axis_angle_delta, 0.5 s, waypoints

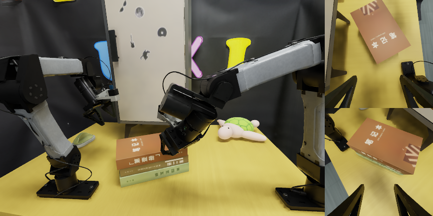R 20 27 170, 45 47 -76, 73 -68 1, 65. L 172 304 215, -4 -51 -86, -99 12 -2, 91. Camera -411 -2 414, 96 12 -26, 11 -99 -5

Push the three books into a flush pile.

right position: 2.4 -8.6 2.5; rotation: -0.20 0.63 0.75 3.0; gripper: 8.0
left position: 0.0 0.0 0.0; rotation: -0.13 -0.09 0.99 0.6; gripper: 9.2
